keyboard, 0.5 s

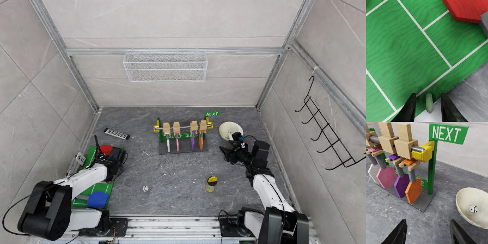R 209 722 451, -54 34 77, 82 -1 58, 58. L -369 861 371, -36 88 32, 66 0 76, 33. Camera 890, 0 77 64, 100 0 0

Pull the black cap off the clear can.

L> d26 r44 s8 k3 e6 l2
